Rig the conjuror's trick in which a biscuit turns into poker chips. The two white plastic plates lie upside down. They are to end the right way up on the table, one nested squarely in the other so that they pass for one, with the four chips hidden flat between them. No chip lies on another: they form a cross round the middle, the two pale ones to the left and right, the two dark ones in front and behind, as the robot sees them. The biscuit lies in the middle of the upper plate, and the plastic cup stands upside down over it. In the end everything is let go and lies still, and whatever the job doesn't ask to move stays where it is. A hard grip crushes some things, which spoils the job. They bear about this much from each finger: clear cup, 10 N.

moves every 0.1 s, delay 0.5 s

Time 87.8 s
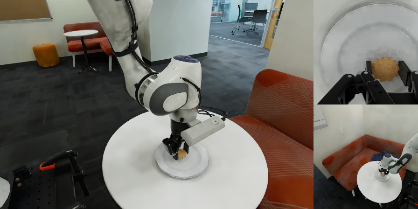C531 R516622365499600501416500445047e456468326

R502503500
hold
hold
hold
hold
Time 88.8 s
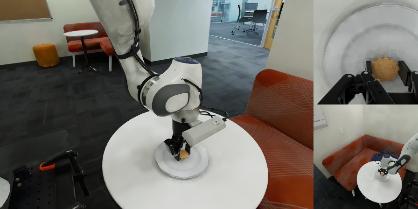C531 R518624366500600500416500446047e457469328

R491480507497497497500
R483476513493494494500
R465475523486489488525
R465479521487489489525
R456479527484487485522
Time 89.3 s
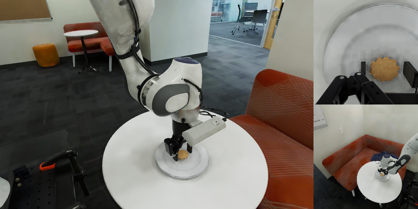C531 R518623366500600500416500446064e455468330

R466482519488490488513
R463482521485488485505
R470484515489490488500
R462482523484486483500
R464483532481484480500
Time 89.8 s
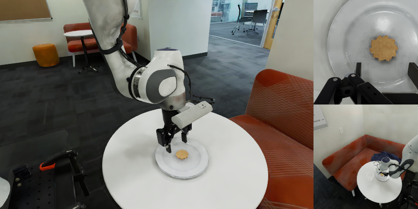C531 R510618374512598487423501436083e446464341

R466482540478482475500
R481487551478482472500
R499493555479483470500
R522500558481484470500
R538505559483485470500e472565547
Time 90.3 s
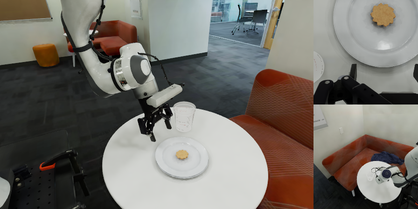C531 R498614385534591475435503424088e427462359

R546510551485487472500
R548513543486488474500
R548516526489492479500
R547517513491495482500
R543516502494497486500
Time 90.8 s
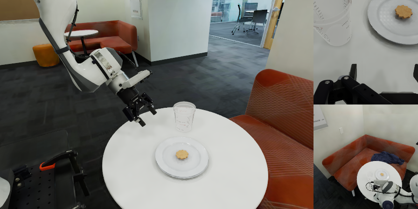C531 R492610406567566467455501411088e406471376

R539514496495498488500
R530510495497499491500
R523507496497500493500
R515503498498500495500
R510501499499501496500
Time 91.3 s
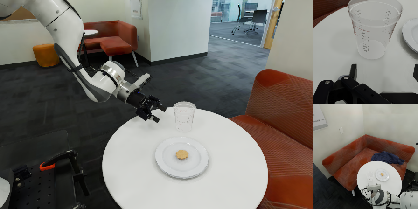C531 R507615415584544468465499406088e403490385

R506499499499501497500
R505499498
R504499497
R504499497
R503500497
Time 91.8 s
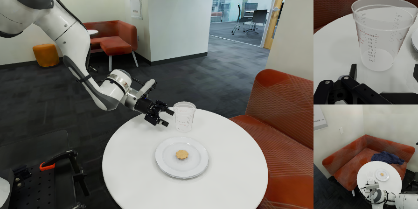C531 R514618414587538468466499406088e404499387

R502501498
R500502499
hold
hold
hold
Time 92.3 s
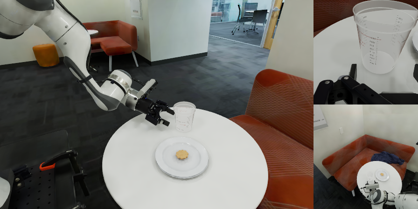C531 R515617414588536467465499406088e404500388

hold
hold
hold
R506501500
R513503500
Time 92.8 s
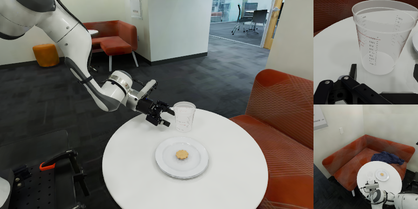C531 R515618414587536467465499406088e406500387

R518504498
R520506497
R520507496
R519508497
R519509497
R518509498
R517508498500497502500
R516508498500497502500
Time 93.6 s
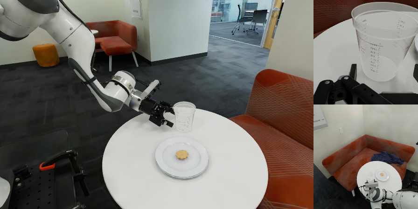C531 R520618412587535466464500407088e408502387

R511506500500497502500
R507505503500497502500
R504504505500497502500
R503504505500497502500
R503504505500497502500
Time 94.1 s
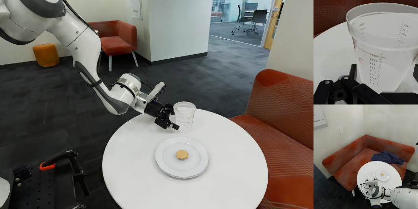C531 R526620409587534465463499407088e412504386

R502504504500497502500
R502502503
R501501502
R500499502
R499499502
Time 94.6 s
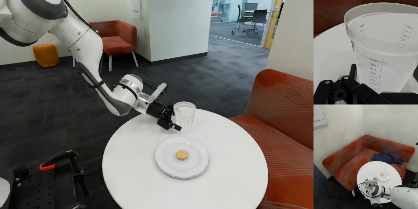C531 R527621409587535466463500407088e413505386

R499499501
hold
hold
hold
hold
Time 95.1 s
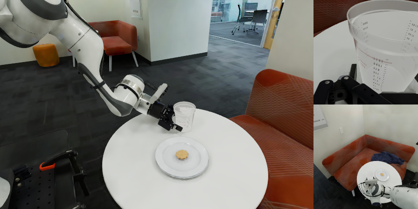C531 R528622410588536468466499406088e413506386

hold
hold
R499500499500501501489
R499500499500501501489
R499500499501501500491
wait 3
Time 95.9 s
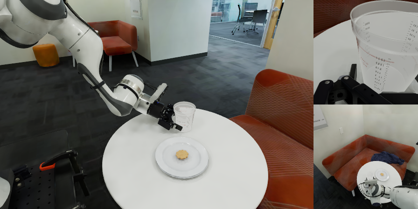C531 R528621410588535468466499406086e412506387

hold
hold
hold
hold
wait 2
R500495500
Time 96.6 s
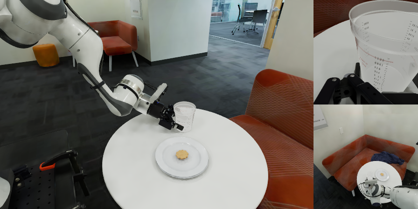C531 R528621410588536468466499406077e412506387

R500491500
R499491500
R499492499
R498494498
R498496497
R498496497
R498497498
R498497499
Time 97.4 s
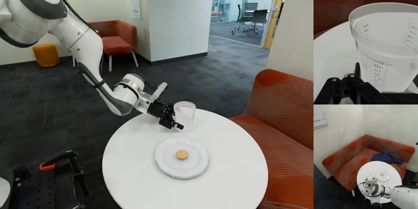C531 R528620411588536468465500406077e412505386

R499498500
hold
hold
hold
hold
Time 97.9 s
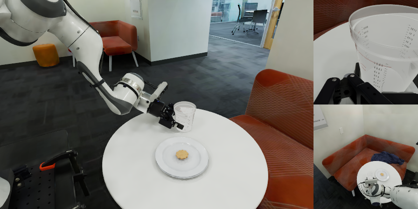C531 R528619410587536467465500406077e412504386

hold
R501500501499499500512
R501500501499499500512
R501500501499499500509
hold
hold
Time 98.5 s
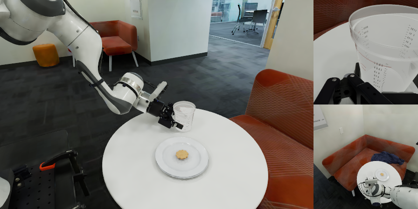C531 R528619410587536467465499406077e412504386

hold
hold
hold
hold
hold
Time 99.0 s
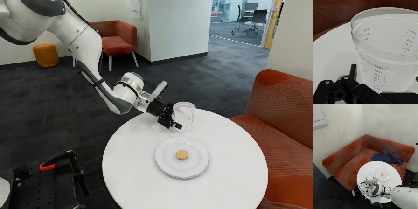C531 R528619410588536467465499406088e412504386

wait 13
R500501500
hold
hold
hold
hold
R500501501501500500489
R500501501501501500489
R500501501501501500492
hold
hold
hold
hold
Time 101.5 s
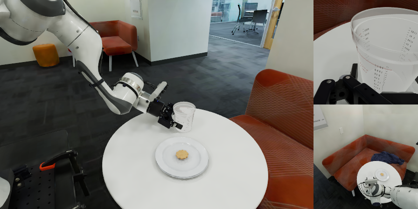C531 R528619410588536467466498406077e412504386

hold
hold
hold
hold
hold
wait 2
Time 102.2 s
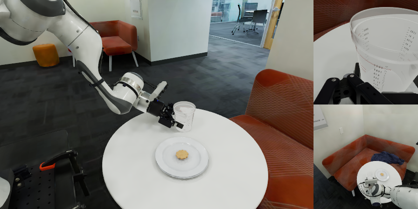C531 R528619410588536468466499406077e412504386

hold
hold
hold
hold
R500499500499500500511
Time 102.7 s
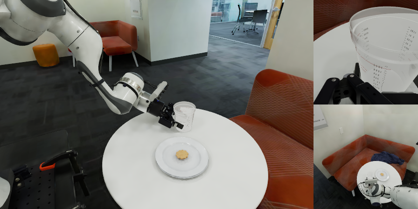C531 R528619410587536467465499406077e412504386

R500500499499500500511
R500500499499500500508
hold
hold
hold
hold
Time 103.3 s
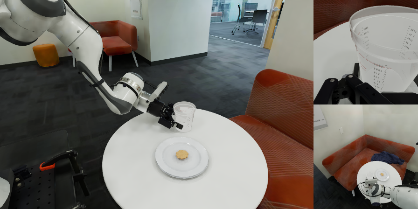C531 R528620410587536467465499406088e412504386

hold
hold
hold
R500499501500499500489
R500500501500500500489
R500500501500500500492
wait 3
R500496500
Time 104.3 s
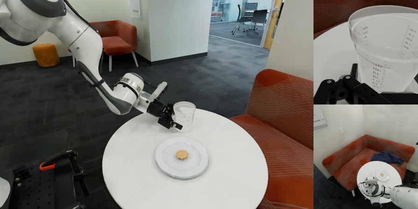C531 R528620410587536467465499406077e412504386

R500492500
R500492500
R499492499
R499493499
R499493499
R499493499
R499493499
R499494499
R499495498
R498497496
R498498496
R498499498
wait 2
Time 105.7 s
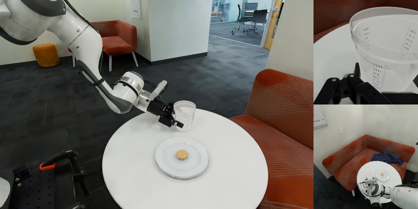C531 R528618411587536467465499406077e412503386

hold
hold
hold
hold
hold
